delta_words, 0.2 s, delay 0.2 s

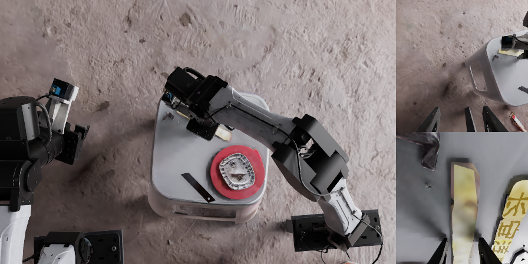R 24 1051 228, 1 100 0, 47 0 88, 39. L -250 833 178, 19 83 52, 94 0 -35, 53. Camera 1065, 0 98 19, 100 0 0

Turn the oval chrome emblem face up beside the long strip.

R right 9 up 37 near 17 cw 5 open 32 L tipaway 0 open 1
